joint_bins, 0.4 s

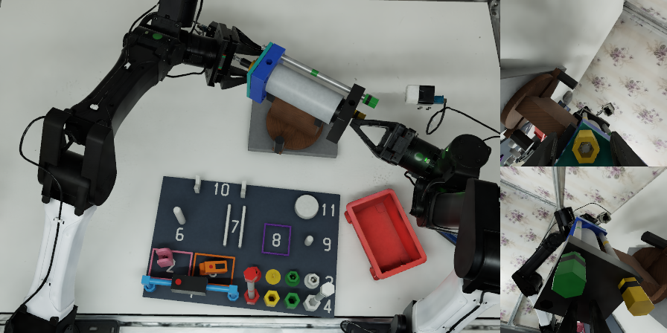R joints -11 107 30 76 -71 66, 362 -216 154, 50 86 1, 35 -19 -92, 9. L joints -20 146 124 -28 62 -76, 499 -39 124, -1 -93 -36, 51 -31 80, 48. Camera -23 -23 990, 34 0 -94, 1 -100 1

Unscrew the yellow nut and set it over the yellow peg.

128 127 128 128 128 128 24 128 128 127 130 129 127 0
